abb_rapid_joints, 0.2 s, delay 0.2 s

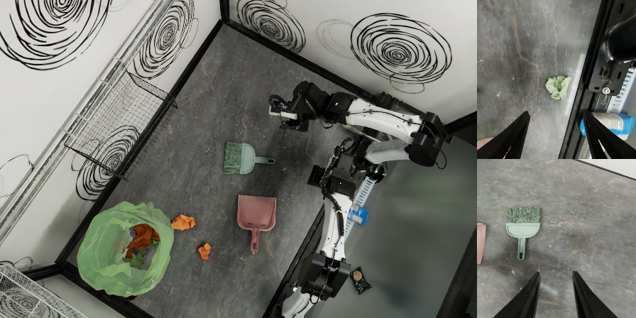R joints 0 75 51 -34 -14 -20, 325 -262 145, 51 25 -82, 42 -91 -1, 46. L joints -78 124 103 -53 2 0, 96 -171 88, 2 -27 -96, -98 -20 4, 78. Camera 282 127 1224, 10 -17 -98, -86 -51 0
T_ROB_R: MoveAbsJ [0.0,74.7,51.3,-34.2,-14.1,-20.3], vmax, fine, tool0;
T_ROB_R: g_MoveTo 45.6;
T_ROB_L: MoveAbsJ [-78.2,124.2,103.0,-53.0,2.1,0.2], vmax, fine, tool0;
T_ROB_L: g_MoveTo 77.5;

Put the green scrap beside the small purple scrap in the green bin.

T_ROB_R: g_MoveTo 46.2;
T_ROB_L: MoveAbsJ [-74.4,118.2,92.8,-38.2,13.1,21.4], vmax, fine, tool0;
T_ROB_L: g_MoveTo 67.6;
